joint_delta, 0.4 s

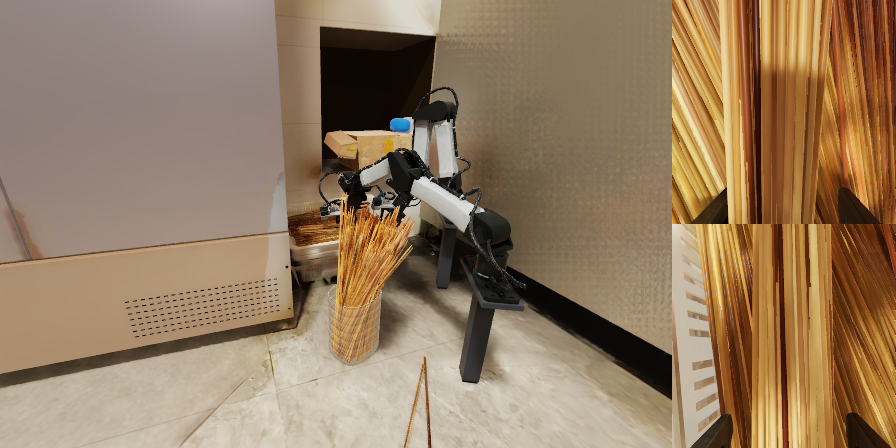R joints -29 104 14 27 -16 -50, 246 -310 226, 53 3 -85, 37 -91 20, 69. L joints -50 165 138 -34 -7 -74, 426 -246 229, 41 -29 -86, 34 -83 45, 63. Camera 252 908 681, 15 -92 -35, -99 -16 0

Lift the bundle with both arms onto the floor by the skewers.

R503503501505509507501 L503507500495511514499
